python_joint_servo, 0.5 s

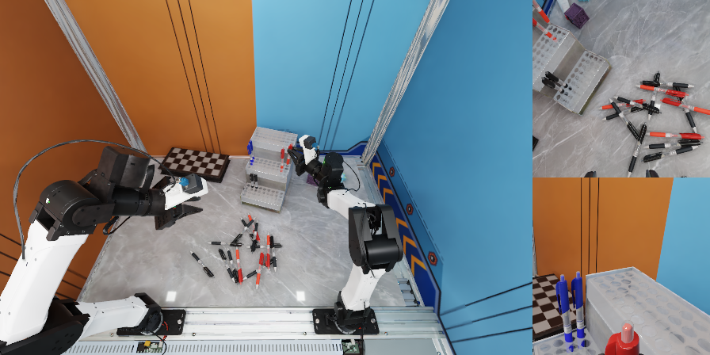R joints 6 103 64 44 -35 -3, 507 -153 284, 76 65 5, 65 -76 8, 16. L joints -34 69 107 -80 18 40, 189 114 404, 39 -63 -68, -92 -26 -29, 28. Camera -126 -55 878, 65 0 -76, 0 -100 0
right.servo_j([0.107, 1.798, 1.114, 0.768, -0.603, -0.045])
right.gripper.move(0.016)
left.servo_j([-0.585, 1.203, 1.873, -1.403, 0.319, 0.692])
left.gripper.move(0.028)

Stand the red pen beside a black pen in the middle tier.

right.servo_j([0.108, 1.831, 1.098, 0.802, -0.602, -0.025])
right.gripper.move(0.001)
